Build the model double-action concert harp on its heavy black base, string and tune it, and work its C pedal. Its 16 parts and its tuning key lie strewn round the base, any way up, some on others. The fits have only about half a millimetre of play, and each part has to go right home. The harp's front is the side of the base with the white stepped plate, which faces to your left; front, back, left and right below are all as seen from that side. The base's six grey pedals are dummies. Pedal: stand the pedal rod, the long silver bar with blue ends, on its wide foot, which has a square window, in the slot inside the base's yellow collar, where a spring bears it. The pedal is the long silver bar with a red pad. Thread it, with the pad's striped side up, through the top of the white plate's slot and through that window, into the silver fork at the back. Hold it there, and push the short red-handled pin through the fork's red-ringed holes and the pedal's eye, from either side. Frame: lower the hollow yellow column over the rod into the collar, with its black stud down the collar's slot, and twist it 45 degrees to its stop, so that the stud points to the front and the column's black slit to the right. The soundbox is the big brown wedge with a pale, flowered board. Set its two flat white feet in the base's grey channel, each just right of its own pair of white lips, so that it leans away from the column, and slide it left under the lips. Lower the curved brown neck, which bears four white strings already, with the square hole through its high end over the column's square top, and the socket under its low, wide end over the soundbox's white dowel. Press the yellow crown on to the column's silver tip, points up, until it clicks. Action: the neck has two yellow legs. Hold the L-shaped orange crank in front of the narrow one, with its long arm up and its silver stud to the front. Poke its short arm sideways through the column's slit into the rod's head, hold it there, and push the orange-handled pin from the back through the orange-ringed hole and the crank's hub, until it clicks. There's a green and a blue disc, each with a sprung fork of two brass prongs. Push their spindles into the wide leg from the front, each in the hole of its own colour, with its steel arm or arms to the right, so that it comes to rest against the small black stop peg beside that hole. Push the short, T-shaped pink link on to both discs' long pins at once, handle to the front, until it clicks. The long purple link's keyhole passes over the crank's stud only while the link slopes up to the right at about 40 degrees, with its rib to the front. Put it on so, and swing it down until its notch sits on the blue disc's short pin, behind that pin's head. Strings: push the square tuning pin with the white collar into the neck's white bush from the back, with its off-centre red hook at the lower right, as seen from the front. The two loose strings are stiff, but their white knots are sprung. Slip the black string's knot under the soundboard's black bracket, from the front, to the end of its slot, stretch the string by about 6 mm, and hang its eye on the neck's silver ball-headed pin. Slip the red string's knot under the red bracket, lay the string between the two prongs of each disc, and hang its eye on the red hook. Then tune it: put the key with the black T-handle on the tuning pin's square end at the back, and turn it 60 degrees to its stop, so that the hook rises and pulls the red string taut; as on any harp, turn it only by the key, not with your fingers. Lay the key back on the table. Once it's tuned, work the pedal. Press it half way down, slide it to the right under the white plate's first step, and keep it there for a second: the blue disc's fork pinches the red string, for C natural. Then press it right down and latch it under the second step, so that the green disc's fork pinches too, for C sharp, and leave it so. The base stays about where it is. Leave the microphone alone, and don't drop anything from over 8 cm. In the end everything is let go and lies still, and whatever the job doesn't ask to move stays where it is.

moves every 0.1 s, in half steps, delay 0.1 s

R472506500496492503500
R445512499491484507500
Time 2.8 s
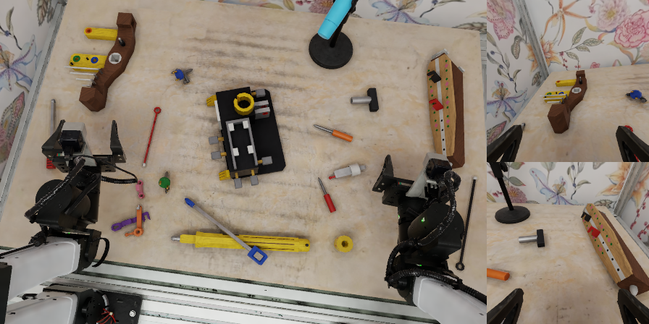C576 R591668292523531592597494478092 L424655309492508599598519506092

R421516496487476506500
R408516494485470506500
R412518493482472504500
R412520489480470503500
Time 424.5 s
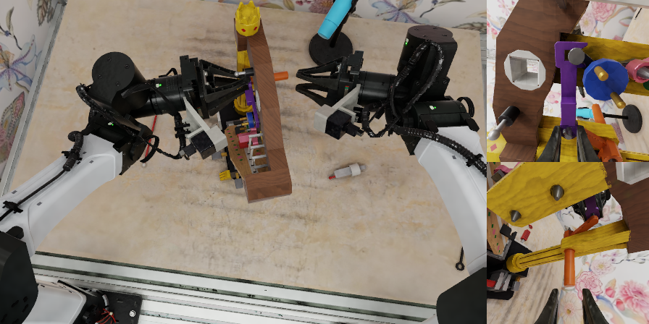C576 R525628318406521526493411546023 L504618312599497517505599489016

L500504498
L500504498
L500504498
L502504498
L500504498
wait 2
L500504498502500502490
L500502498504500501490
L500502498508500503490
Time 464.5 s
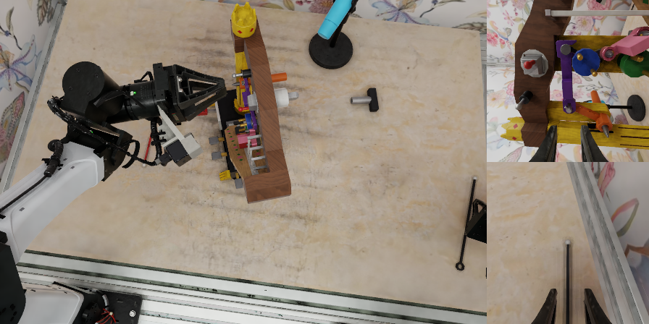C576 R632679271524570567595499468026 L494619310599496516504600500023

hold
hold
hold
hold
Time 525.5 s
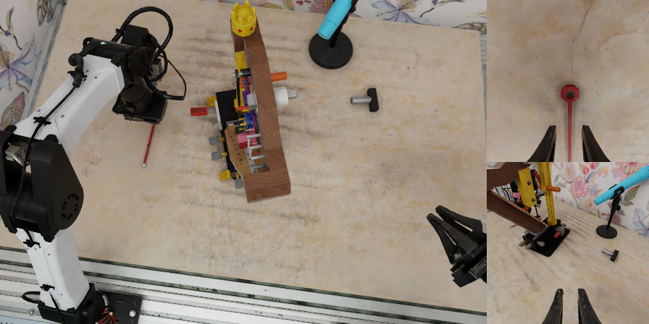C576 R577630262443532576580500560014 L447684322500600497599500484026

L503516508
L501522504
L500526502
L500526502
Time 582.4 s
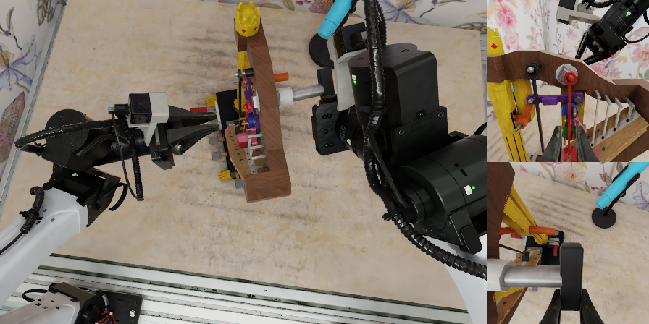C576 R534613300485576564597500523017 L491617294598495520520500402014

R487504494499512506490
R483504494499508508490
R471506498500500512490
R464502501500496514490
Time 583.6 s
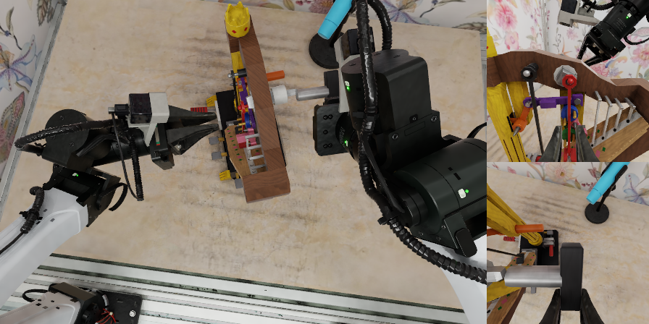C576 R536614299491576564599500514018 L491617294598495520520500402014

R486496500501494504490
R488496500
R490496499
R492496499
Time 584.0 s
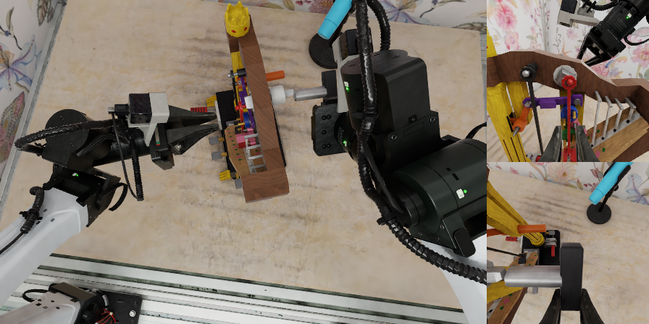C576 R535614300490576564599501514018 L491617294598495520520500402014

R494496499
R494496501
R494496501
R494496501
R496496501
R496498501
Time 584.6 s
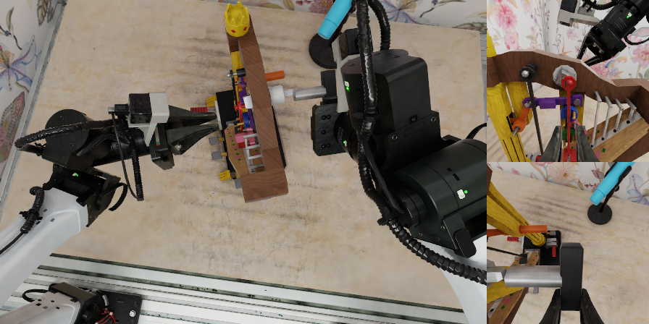C576 R535614300489576565599501515018 L491617294598495520520500402014

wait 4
R498504500
R498504500
R498504500
R498504500
R508502503501500494508
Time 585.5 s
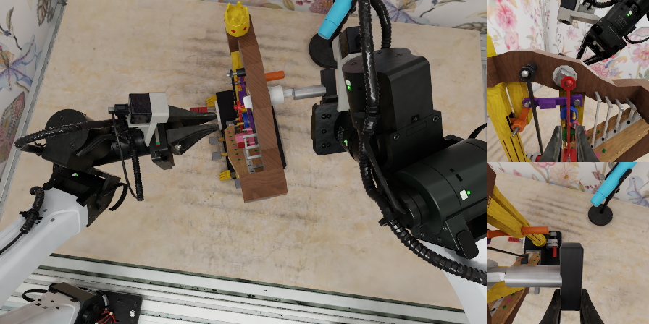C576 R534613300489575565599502515018 L491617294598495520520500402014

R517498506503500490500
R525496507504500485500
R527496508504502485500
R523500507511504489500
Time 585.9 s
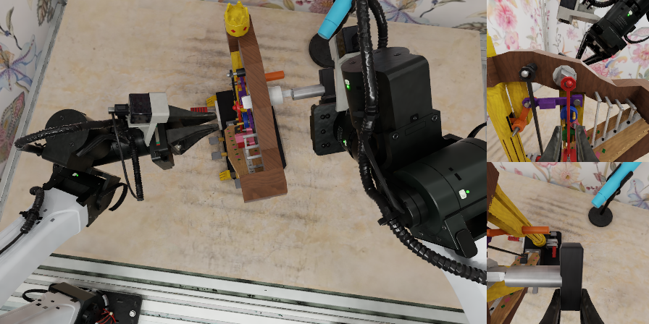C576 R534613300489575565598499518018 L491617294598495520520500402014

R521502505515508494500
R525502505507510495500
R527498505497510494500
R529498504489508493500
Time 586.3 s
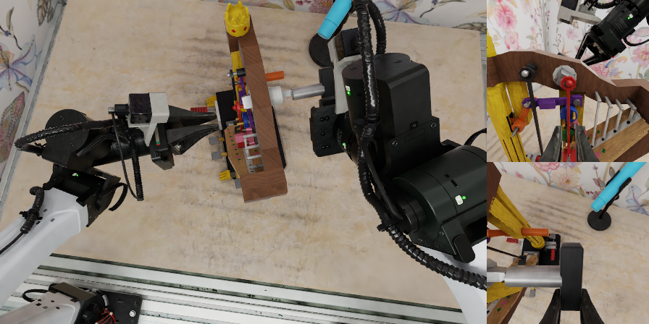C576 R534613300489573568598498519018 L491617294598495520520500402014

R531500502483506492500
R538508499490510489500
R544506500505514489500
R546506500507516491500
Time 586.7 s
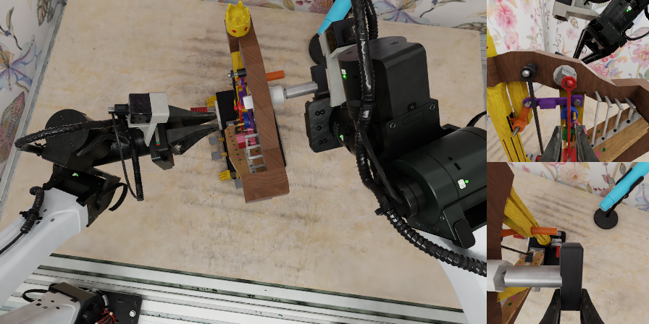C576 R532612301485576563597500524018 L491617294598495520520500402014

R549504502507518491500
R549502504505518489500
R549502504505518489500
R551502501503518490500
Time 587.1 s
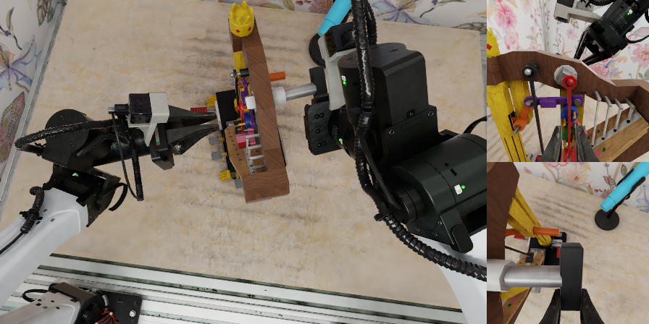C576 R531613301484575564597500524018 L491617294598495520520500402014

R551502501503518490500
R549502502501518490500
R540502501501516492500
R534502501501514492500
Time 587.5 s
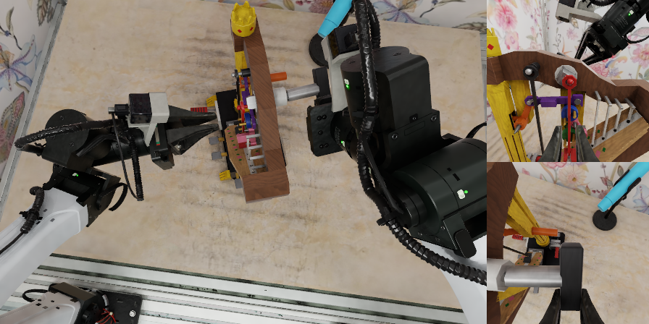C576 R533612300486574565597499523018 L491617294598495520520500402014

R524502501499510494500
R514502500499506496500
R506504499
hold
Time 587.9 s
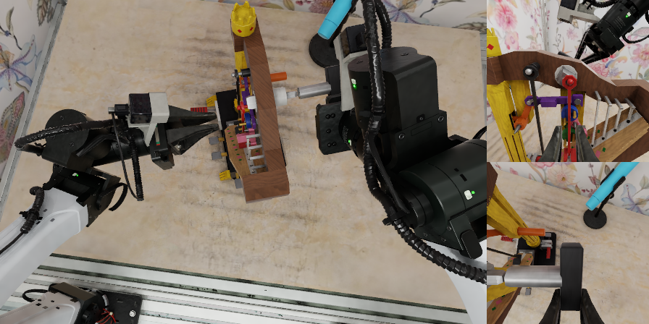C576 R537612301492574567598495518018 L491617294598495520520500402014

hold
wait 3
R510502503498500500490
R525502505
R529528508490502499490
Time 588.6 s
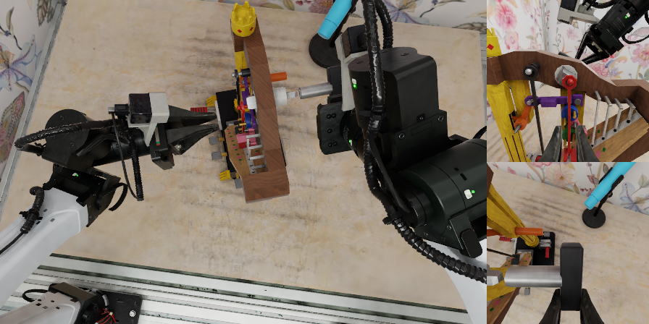C576 R538613301493575566599495516018 L491617294598495520520500402014

R525554507484504498490
R515576506478508501490
R511594509474514503490
R506590511474516505490
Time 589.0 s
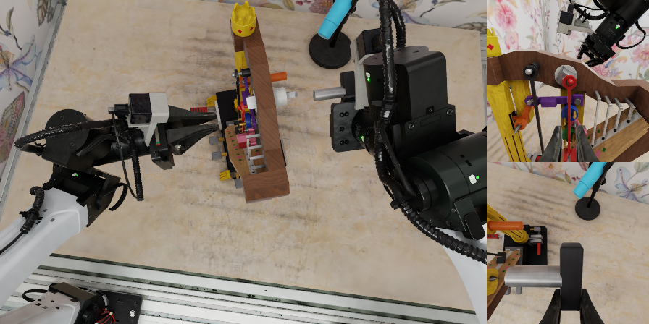C576 R544619301496579561599496511018 L491617294598495520520500402014

R506596515475522509490
R504596516475526511490
R504584514479524511490
R502586516481526511490
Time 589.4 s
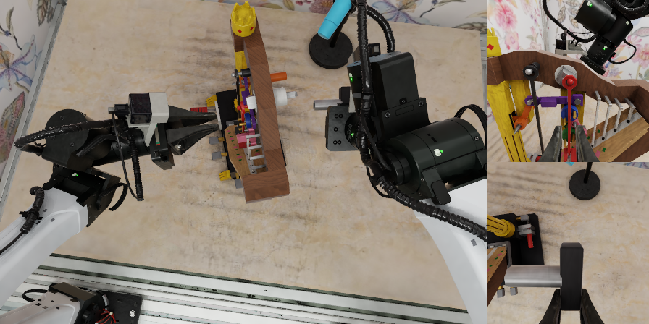C576 R546633302501586551600499500018 L491617294598495520520500402014

R502590516481528513490
R502590516481526511490
R502596516481528511490
R500600516481528509490
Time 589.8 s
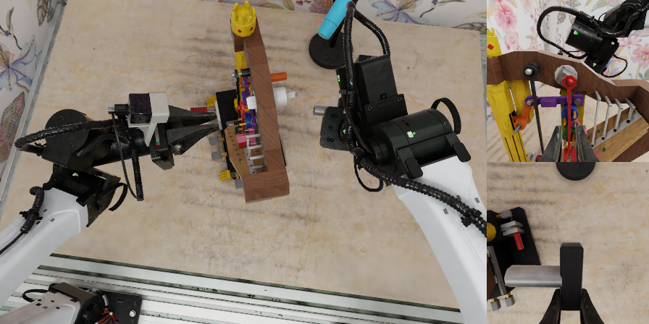C576 R547645302504591542599502486018 L491617294598495520520500402014

R500598512483528508490
R500600512483530508490
R501602510485532506490
R501598510485530506490
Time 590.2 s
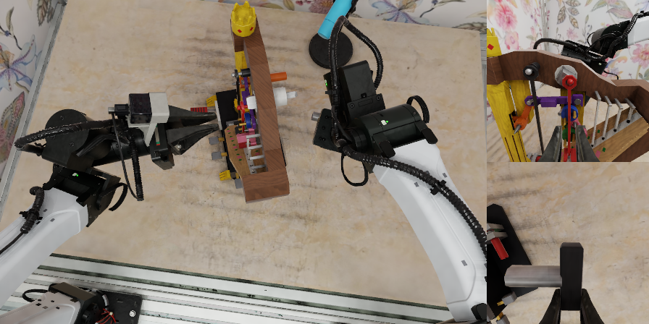C576 R548658303507594533596503472018 L491617294598495520520500402014

R501594508486528504490
R503582506488524502490
R503570504490520501490
R503560504492516499490
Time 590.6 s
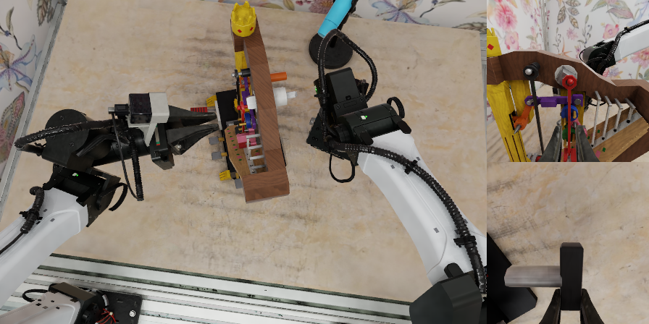C576 R548670304509596527591503459018 L491617294598495520520500402014

R504550501492510499490
R504546499492508499490
R506544497492506497490
R505544495492504497490
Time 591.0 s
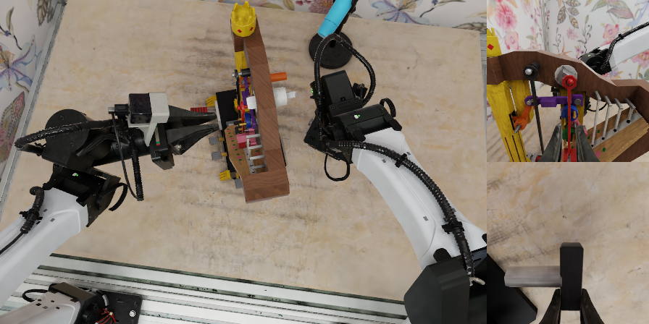C576 R548675305509596525589503454018 L491617294598495520520500402014

R505544493492502497490
R505544493491502495490
R505544493491502495490
R505538495491502495490
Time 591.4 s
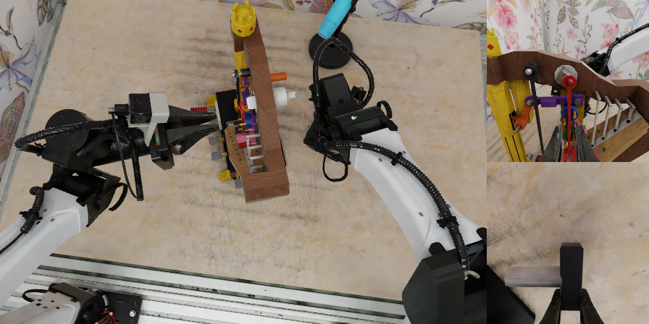C576 R548678305510597524588503453018 L491617294598495520520500402014

R505534493491502495490
R505528493492500497490
R505524495494500497490
R505524495494500497490
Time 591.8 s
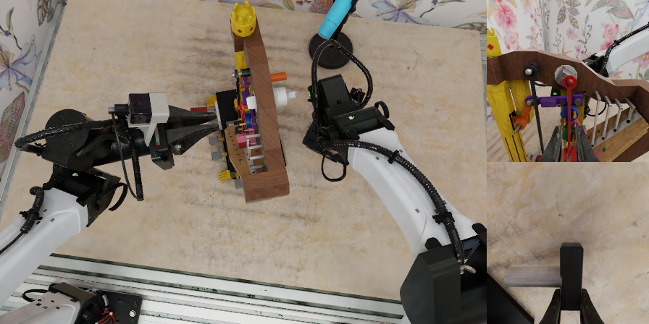C576 R548679305510597523588503452018 L491617294598495520520500402014

R505524493494500497490
R505522493494500497490
R503514494496500497490
R504506497
